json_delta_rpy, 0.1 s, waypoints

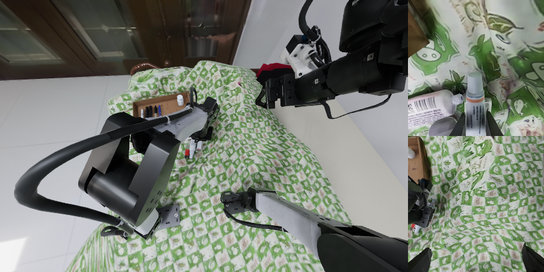R 278 -233 326, 46 1 -89, 0 -100 -1, 92. L 310 -40 29, 8 -8 -99, -33 -94 5, 18. Camera 89 17 568, 39 -13 -91, -15 -99 7

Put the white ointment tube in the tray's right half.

{"right": {"position": {"x": 0.1, "y": 0.0, "z": 0.2}, "rotation": {"roll": 0.0, "pitch": -0.1, "yaw": 0.0}}, "left": {"position": {"x": 6.9, "y": -4.9, "z": 44.8}, "rotation": {"roll": -0.5, "pitch": 0.5, "yaw": -0.1}, "grip": 0.13}}
